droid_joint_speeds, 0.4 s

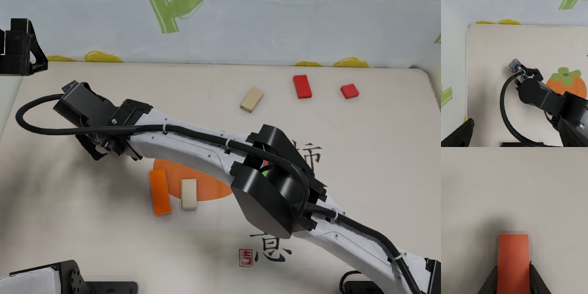R joints 63 160 143 -34 11 14, 338 299 15, 45 45 -77, 70 -71 -1, 31. L joints 12 78 98 -85 8 12, 275 319 310, 43 -3 -90, -2 -100 2, 92. Camera -3 45 619, 45 -1 -89, 0 -100 2

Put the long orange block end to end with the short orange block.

[0.00, 0.00, 0.00, 0.00, -0.01, 0.00, 0.28, 0.00, 0.00, 0.00, 0.00, 0.00, 0.00, 0.00]
